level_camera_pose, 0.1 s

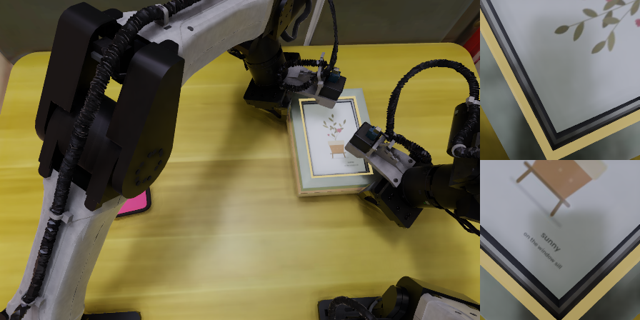R 232 532 160, -29 92 26, 67 0 74, 34. L 94 532 308, 37 92 -16, -37 -1 -93, 32. Camera 546, 2 93 36, 100 -3 0
R558633290471592526567500574034 L524633327537592484463499407032

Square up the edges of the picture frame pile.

R557632291468590529564499576029 L526634322538589475460492409029
